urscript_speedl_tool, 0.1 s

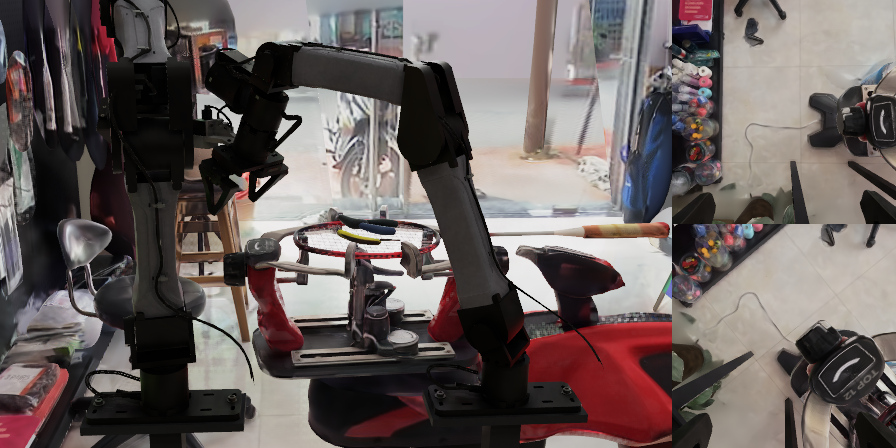R -159 336 1222, -34 91 25, 58 -1 81, 91. L -286 251 1227, -4 87 49, 100 1 6, 92. Camera 1501, 0 29 96, 100 -1 0

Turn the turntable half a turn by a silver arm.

speedl(in_tool([0.005, -0.001, -0.007, 0.00, 0.00, 0.00]), a=5) # right
rq_move(0) # right
speedl(in_tool([0.000, 0.000, 0.000, 0.00, 0.00, 0.00]), a=5) # left
rq_move(0) # left
